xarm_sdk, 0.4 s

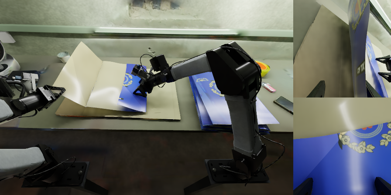R 409 46 39, 24 74 -63, 95 -32 -2, 92. L 293 387 122, 84 -35 -41, -1 -77 64, 53. Camera -105 11 536, 66 -2 -75, -2 -100 1
right.set_servo_cartesian([409.5, 45.5, 38.5, -178.4, -50.9, 70.3])
right.set_gripper_position(850)
left.set_servo_cartesian([292.9, 387.4, 122.0, 122.7, -40.6, 44.6])
left.set_gripper_position(489)

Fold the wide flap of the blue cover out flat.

right.set_servo_cartesian([407.3, 43.1, 21.0, -180.6, -48.2, 71.7])
left.set_servo_cartesian([284.1, 390.6, 98.5, 112.7, -31.8, 47.9])
left.set_gripper_position(483)
